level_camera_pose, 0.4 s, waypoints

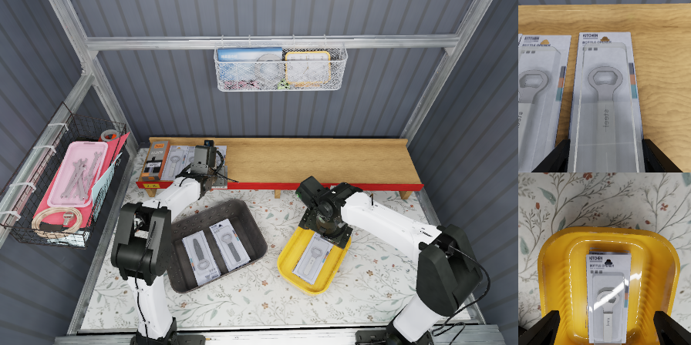R 187 792 394, 11 98 18, 85 1 -52, 87. L -166 789 623, 1 71 70, 100 1 -2, 67. Camera 902, -1 78 62, 100 1 0
R547698348511598518585501448087 L459697406501571570600501498067

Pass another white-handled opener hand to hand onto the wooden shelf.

R548698348512598517585499447086 L459697406501571570600500498054
